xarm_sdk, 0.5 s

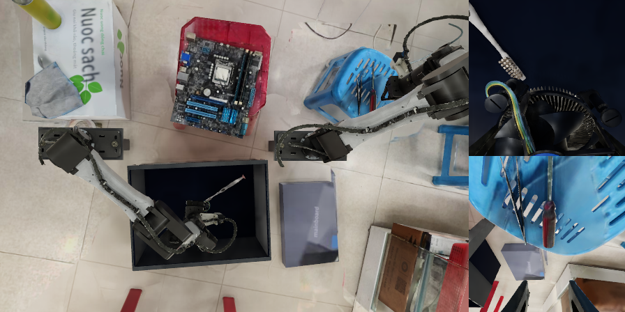R 156 -598 386, -24 1 -97, 0 -100 -1, 40. L -270 16 67, 7 -7 -99, -100 2 -8, 86. Camera -6 1 1354, -3 -11 -99, 1 -99 11
right.set_servo_cartesian([156.4, -598.4, 386.4, -179.3, 13.7, 0.2])
right.set_gripper_position(361)
left.set_servo_cartesian([-270.1, 15.9, 67.2, -175.6, -3.8, -91.3])
left.set_gripper_position(782)

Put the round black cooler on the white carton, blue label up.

right.set_servo_cartesian([156.3, -598.4, 386.5, -179.3, 13.7, 0.2])
right.set_gripper_position(364)
left.set_servo_cartesian([-220.0, -0.5, 223.0, -180.5, 10.9, -96.7])
left.set_gripper_position(412)
